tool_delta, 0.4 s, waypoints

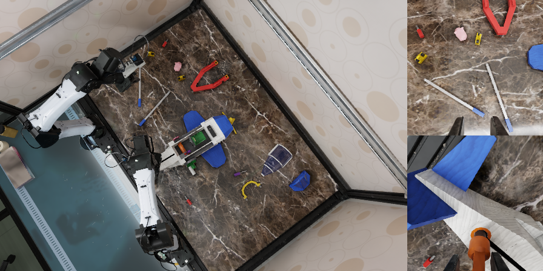R -205 1210 56, 1 100 -3, 22 2 98, 29. L -268 1084 397, 45 85 27, 52 0 -86, 24. Camera 1346, 0 99 15, 100 0 0

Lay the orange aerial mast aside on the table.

R502504495500501610499 L500500500500500500499
